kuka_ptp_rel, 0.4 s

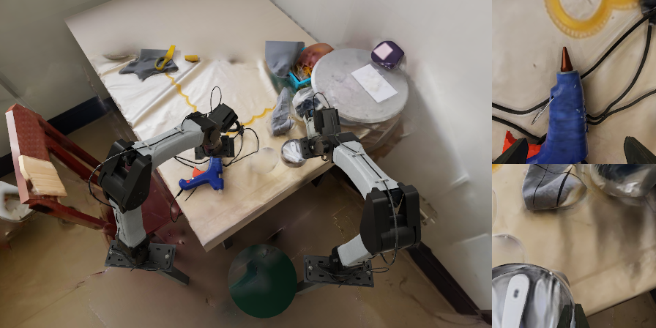R joints 15 90 63 -33 -1 -1, 374 -205 107, 47 15 -87, 28 -96 -1, 6. L joints -34 108 82 -52 -7 -41, 343 103 75, 24 -1 -97, 12 -99 4, 82. Camera -143 -31 956, 46 3 -89, 7 -100 0

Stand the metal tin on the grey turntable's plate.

R: PTP_REL {A1 -9.79, A2 10.95, A3 32.23, A4 -21.32, A5 -2.38, A6 -3.87}
R: GRIP(0.0)
L: PTP_REL {A1 0.11, A2 1.92, A3 -2.56, A4 4.56, A5 0.09, A6 0.01}
L: GRIP(82.2)
